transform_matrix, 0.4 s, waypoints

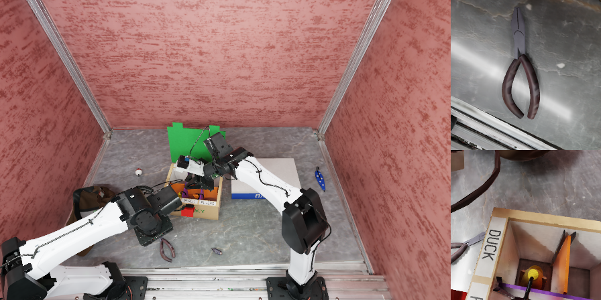R 290 68 210, -7 79 -62, 100 8 -1, 22. L 137 157 141, 9 2 -100, 54 -84 3, 45. Camera -117 -56 892, 63 0 -77, 0 -100 1
right matrix: -0.044 0.996 -0.071 0.290 0.614 0.083 0.785 0.068 0.788 -0.009 -0.615 0.210; gripper: 0.022
left matrix: 0.836 0.542 0.085 0.137 0.543 -0.840 0.020 0.157 0.082 0.030 -0.996 0.141; gripper: 0.045

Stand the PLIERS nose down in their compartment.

right matrix: -0.038 0.997 -0.074 0.291 0.618 0.082 0.782 0.069 0.785 -0.016 -0.619 0.208
left matrix: 0.832 0.550 0.067 0.134 0.548 -0.835 0.047 0.162 0.082 -0.003 -0.997 0.142; gripper: 0.046
